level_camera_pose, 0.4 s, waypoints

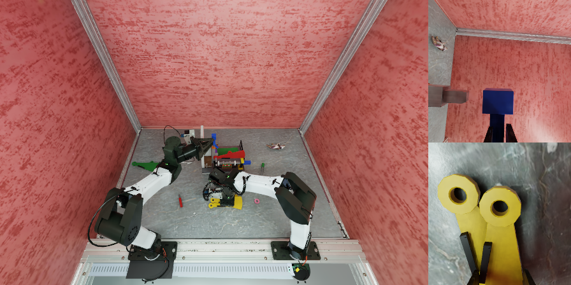R 67 866 343, -6 100 6, 8 -6 100, 39. L -4 596 505, 86 1 52, -1 -100 3, 11. Camera 892, 1 77 64, 100 -1 0
R517716336494600506508494600039 L499649376586501552499400503011

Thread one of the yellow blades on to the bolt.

R517716336494600506508494600000 L500649376585500553500400501000
